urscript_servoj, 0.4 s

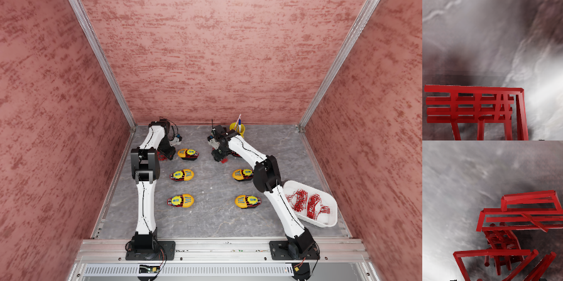R joints 32 150 139 -65 -2 -7, 469 2 22, 19 15 -97, 64 -77 0, 51. L joints 1 143 127 -75 0 40, 476 303 19, -3 0 -100, -64 -76 2, 51. Camera -113 59 888, 63 -1 -77, 0 -100 1
servoj([0.5535, 2.6193, 2.4335, -1.1374, -0.0391, -0.1228]) # right
rq_move(115) # right
servoj([0.0154, 2.4918, 2.2142, -1.3074, -0.0070, 0.7013]) # left
rq_move(116) # left

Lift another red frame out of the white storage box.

servoj([0.5415, 2.5188, 2.4543, -1.2689, -0.0293, -0.0650]) # right
rq_move(114) # right
servoj([0.0142, 2.4789, 2.2845, -1.3780, -0.0071, 0.6999]) # left
rq_move(112) # left
